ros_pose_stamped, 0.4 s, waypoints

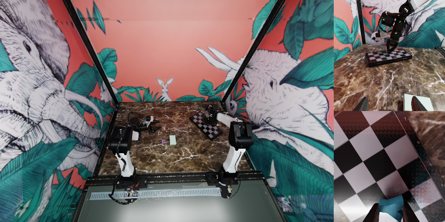R 431 -298 53, 32 1 -95, 2 -100 0, 26. L 358 119 161, 17 -99 -1, -98 -17 3, 54. Camera -116 87 906, 63 -3 -77, -4 -100 1
right_pose: {position: {x: 0.4315, y: -0.2976, z: 0.0529}, orientation: {x: -0.987, y: -0.010, z: -0.163, w: 0.001}}
right_gripper: {position: 0.0261}
left_pose: {position: {x: 0.3576, y: 0.1192, z: 0.1614}, orientation: {x: 0.549, y: -0.450, z: 0.534, w: 0.460}}
left_gripper: {position: 0.0542}

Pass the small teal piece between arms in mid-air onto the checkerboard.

right_pose: {position: {x: 0.4298, y: -0.2970, z: 0.0473}, orientation: {x: -0.987, y: -0.011, z: -0.161, w: 0.003}}
right_gripper: {position: 0.0000}
left_pose: {position: {x: 0.3579, y: 0.1192, z: 0.1615}, orientation: {x: 0.549, y: -0.450, z: 0.533, w: 0.461}}
left_gripper: {position: 0.0553}
